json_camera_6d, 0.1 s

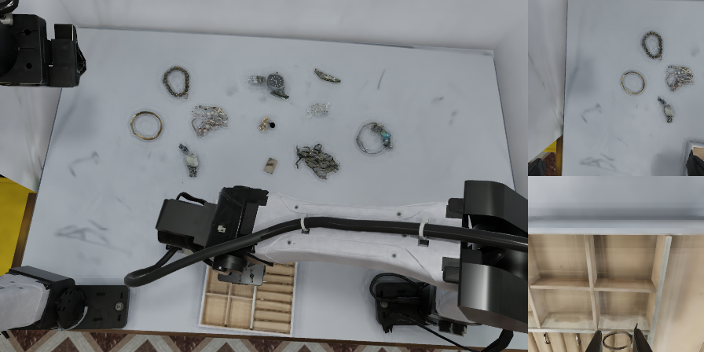R -29 133 639, -1 32 95, 10 -94 32, 19. L -267 -133 454, -3 -13 99, 100 1 3, 92. Camera 702, 3 -32 -95
{"right": {"position": [-0.029, 0.133, 0.639], "rotation": [-0.995, -0.102, 0.020, 0.103, -0.941, 0.321], "gripper": 0.019}, "left": {"position": [-0.267, -0.133, 0.454], "rotation": [0.014, -0.991, -0.134, 0.999, 0.010, 0.030], "gripper": 0.092}}

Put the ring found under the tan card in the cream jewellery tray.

{"right": {"position": [-0.031, 0.132, 0.649], "rotation": [-0.995, -0.099, 0.023, 0.101, -0.942, 0.320], "gripper": 0.005}, "left": {"position": [-0.267, -0.133, 0.454], "rotation": [0.014, -0.991, -0.135, 0.999, 0.010, 0.030], "gripper": 0.092}}
